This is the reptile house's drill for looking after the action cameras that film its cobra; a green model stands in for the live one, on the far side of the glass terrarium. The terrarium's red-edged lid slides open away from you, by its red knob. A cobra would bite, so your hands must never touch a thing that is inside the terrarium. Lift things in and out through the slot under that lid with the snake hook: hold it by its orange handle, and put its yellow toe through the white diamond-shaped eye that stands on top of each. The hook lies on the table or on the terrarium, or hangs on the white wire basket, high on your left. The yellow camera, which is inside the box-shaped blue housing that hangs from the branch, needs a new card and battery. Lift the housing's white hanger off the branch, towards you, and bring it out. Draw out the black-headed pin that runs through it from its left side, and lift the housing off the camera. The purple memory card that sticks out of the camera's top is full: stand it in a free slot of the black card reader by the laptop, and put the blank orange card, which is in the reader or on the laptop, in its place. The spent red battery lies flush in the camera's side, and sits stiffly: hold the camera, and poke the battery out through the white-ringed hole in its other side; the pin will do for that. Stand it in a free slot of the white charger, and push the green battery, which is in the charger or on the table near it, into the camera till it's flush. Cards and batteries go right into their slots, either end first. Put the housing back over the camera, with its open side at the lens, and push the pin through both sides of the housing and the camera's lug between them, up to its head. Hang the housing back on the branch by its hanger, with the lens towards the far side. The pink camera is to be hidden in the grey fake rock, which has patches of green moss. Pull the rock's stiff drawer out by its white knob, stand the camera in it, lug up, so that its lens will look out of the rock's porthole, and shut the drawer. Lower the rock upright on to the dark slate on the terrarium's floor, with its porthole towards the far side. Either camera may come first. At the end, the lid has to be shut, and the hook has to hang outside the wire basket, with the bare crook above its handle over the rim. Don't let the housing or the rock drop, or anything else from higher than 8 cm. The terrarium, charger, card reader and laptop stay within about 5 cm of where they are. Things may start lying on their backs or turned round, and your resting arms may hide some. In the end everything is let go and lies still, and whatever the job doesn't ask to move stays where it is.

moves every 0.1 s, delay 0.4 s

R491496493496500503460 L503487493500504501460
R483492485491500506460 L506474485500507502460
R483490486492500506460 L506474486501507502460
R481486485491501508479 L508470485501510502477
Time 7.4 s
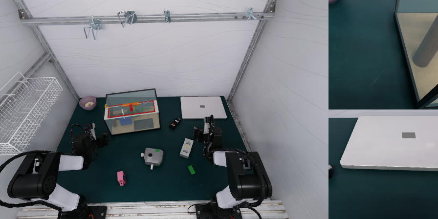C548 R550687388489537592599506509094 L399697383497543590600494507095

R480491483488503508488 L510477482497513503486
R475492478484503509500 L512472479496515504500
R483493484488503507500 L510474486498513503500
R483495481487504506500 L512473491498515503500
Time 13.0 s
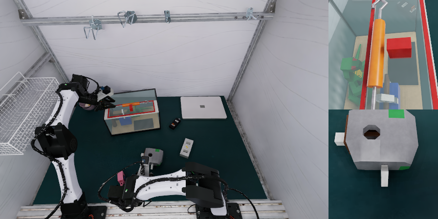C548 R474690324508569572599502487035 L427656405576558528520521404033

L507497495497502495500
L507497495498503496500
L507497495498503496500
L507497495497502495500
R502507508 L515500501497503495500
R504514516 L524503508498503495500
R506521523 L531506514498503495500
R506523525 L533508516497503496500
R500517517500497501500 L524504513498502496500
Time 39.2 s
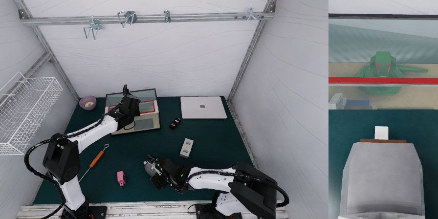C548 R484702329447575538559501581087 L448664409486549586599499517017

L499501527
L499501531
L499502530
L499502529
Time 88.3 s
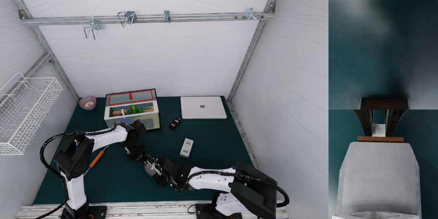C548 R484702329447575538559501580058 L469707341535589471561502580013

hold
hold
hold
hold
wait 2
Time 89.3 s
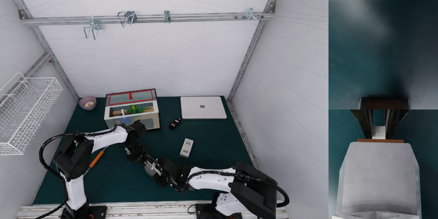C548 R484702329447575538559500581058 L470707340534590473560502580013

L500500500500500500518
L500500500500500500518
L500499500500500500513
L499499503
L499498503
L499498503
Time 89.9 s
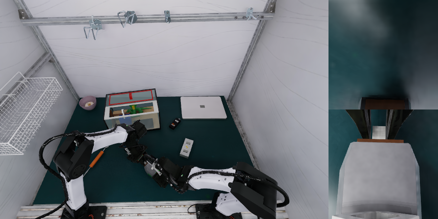C548 R484702329447575538559500581058 L470707340533590473560502580023

L494485507
L489473510
L481463512503504498500
L476457514506506497500
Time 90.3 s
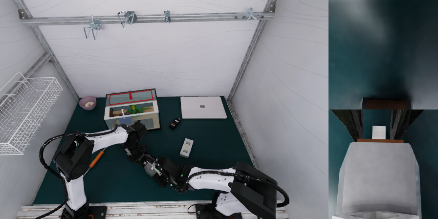C548 R484702329447575538559500581058 L470707340533590472559503581030

L470467508508510497500
L468479502509513498500
L468489498510515499500
L467495496510516500500
L467496497510516501500
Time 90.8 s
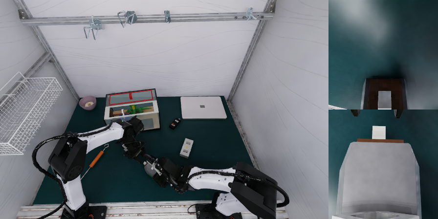C548 R484702329447575538559500581058 L466699342534590475560500580030

L467495499511516500500
L466495500512517500506
L465495499512518501506
L466495499512519501500
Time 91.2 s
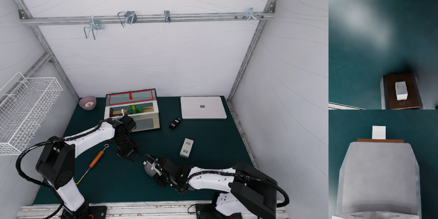C548 R484702329447575538559500581058 L458695341533592479569492572030

L467495499511519502500
R498492504 L467495499510519502500
R496484508500502500490 L467496499510518503500
R490484521500505500490 L468496498509517503500
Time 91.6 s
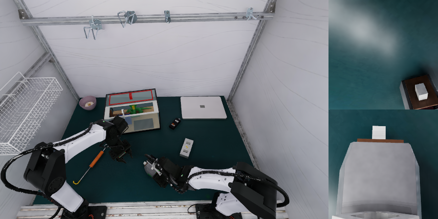C548 R484702329447575538559500581058 L449694340530594485578485561035

R483486534500509501490 L470496497508517503500
R479487538502509503490 L476496499507515503500
R477487541503510504490 L476497499506515503500
R477487543503511504490 L475497498506515503500
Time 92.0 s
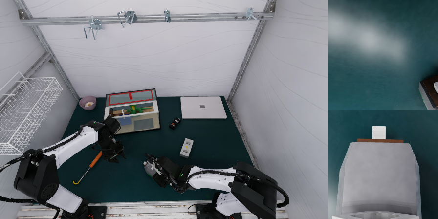C548 R484702329447576538559501581058 L441692340528595489585481549035

R477487543504511504490 L475497498506513503500
R476487547504511504490 L473496498506515503500
R477487548504512503490 L471496498506516504500
R481487540504510503490 L476497498505514504500
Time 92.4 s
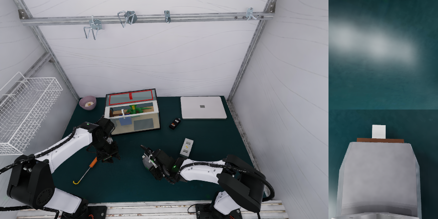C548 R480702337452578539565501576058 L434692339525597493591480537035

R487492529504507503490 L475497497505515504500
R492497518504505503490 L473496496505517504500
R493497515504504503490 L469496497505518505500
R493496514504503502490 L467496496505519505500
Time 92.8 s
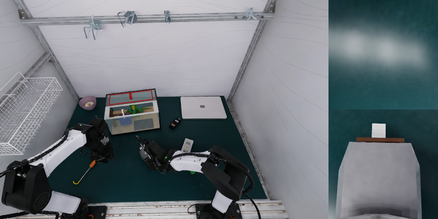C548 R474702348456579543572502569058 L427691338522598496594480526035

R495496511503502502490 L468496496504520506500
R495497510503502502490 L467496495504520506500
R495497510503502502490 L467495495504521506500
R495497510503502502490 L466495494504521506500
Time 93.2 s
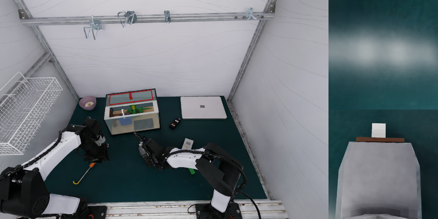C548 R472702353457577547575502566058 L419690337517599499598483513035

R496496510503502502490 L466495494503522507500
R496496510503502502490 L466496494502522507500
R496496510503502502490 L475497496501518505500
R496496510503502502490 L477497496500517504500
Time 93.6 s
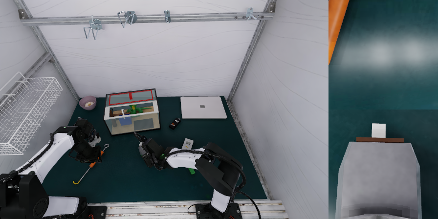C548 R472702354458577547576502566058 L411689336513599501599487499035

R496497510503502501490 L479496497500516504500
R496497509502502501490 L478495497500515504500
R497497507 L480495498501513504500
R498497505 L482494499501512503500
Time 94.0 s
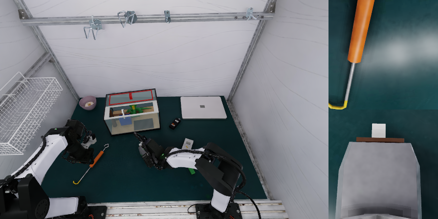C548 R472702354457577547576502565058 L401688335506600502598494482035

R498497505 L484494500501511503500
R498497505 L485494500501510502500
R498497505 L486494501501509502500
R498497505 L486493501501509502500
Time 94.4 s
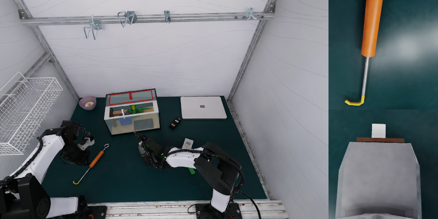C548 R471702355458577548576502565058 L396688333503600501596497472035

R498497505 L488493502502507502500
R498497504 L491493503502506502500
R499497503 L493493504502504501500
R499497502 L494493504502503501500
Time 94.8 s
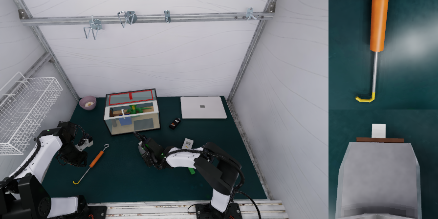C548 R471702355458577548576502565058 L393688332501600500594499465035

R499497501 L495494504502502501500
R499497501 L495494504
R499497501 L495493504
R499497501 L495494504
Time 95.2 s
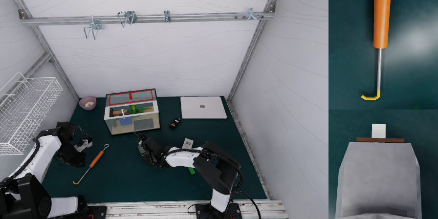C548 R471702356458576549577501564058 L391688332500600500592500462035

R499497501 L495494504
R499497501 L495493504
R499497501 L495494504
R499497501 L495493504
R499497501 L495493504
R499497501 L496493504
R499497501 L499502512502502500507
R499497501 L503510519502503500507
R499497500 L506519527502502500500
R499497500 L508527531
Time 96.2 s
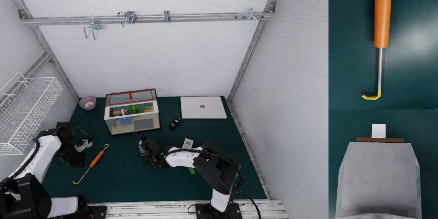C548 R471702356458576549577501564058 L391688332500600500592500462035

R499498500 L509530532
R499498501 L508529532503500500500
R499498501 L504520526504500500500
R499498500 L502519522504500500500
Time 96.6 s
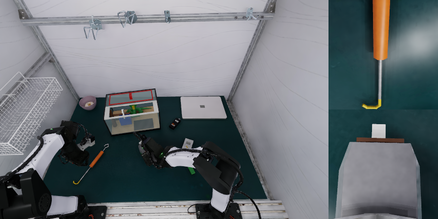C548 R471702356458576549577501564058 L393692336500600499592500460042

R499497500 L501518519503500500500
R499498500 L501517515
R499498500 L500517512
R499497500 L498515509
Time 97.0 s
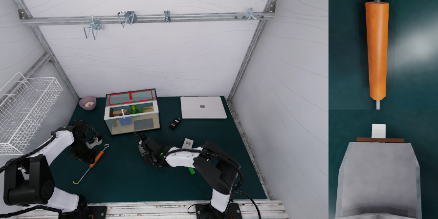C548 R471702356458576549577501564058 L396700342499600499591500459042

R499497501 L498515508
R499497501 L498512506
R499497501 L497511506
R499498500 L497510506
